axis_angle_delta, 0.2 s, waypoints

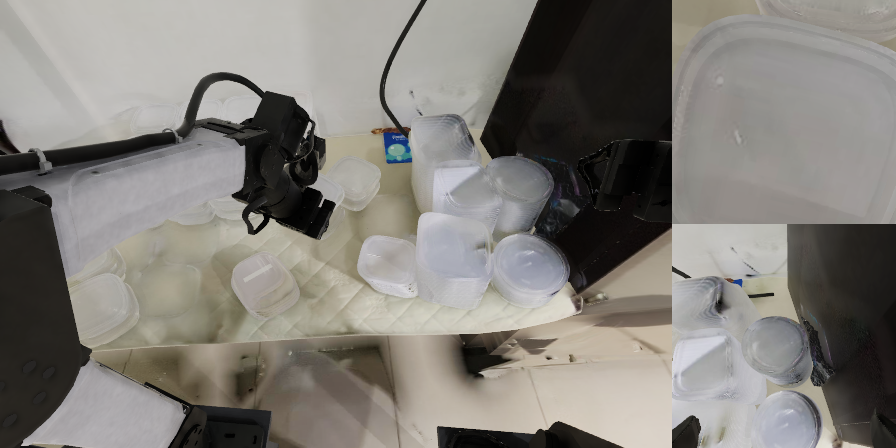R 278 -271 297, 82 2 -58, 2 -100 -2, 92. L 343 114 87, 33 -15 -93, -38 -93 2, 88. Camera 1 14 568, 57 6 -82, 8 -100 -2

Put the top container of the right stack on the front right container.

right position: 0.0 0.0 0.0
left position: 0.0 0.5 -0.6; rotation: -0.15 -0.58 0.80 1.8; gripper: 8.4
